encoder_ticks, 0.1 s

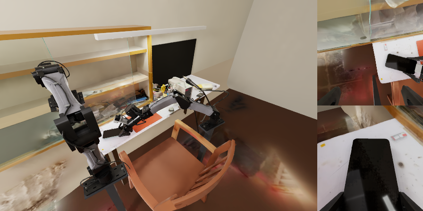R joints 66 154 126 -7 -6 -6, 271 244 20, 24 78 -58, 96 -28 1, 79. L joints 12 76 99 -85 6 10, 273 444 307, 47 0 -88, 0 -100 0, 90. Camera -402 326 689, 70 -42 -58, -51 -86 0
2797,3806,3485,1967,1980,1983,79,2182,2912,3175,1086,2117,2165,90

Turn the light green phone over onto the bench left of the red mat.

2798,3808,3485,1962,1978,1983,66,2182,2912,3175,1086,2117,2165,90
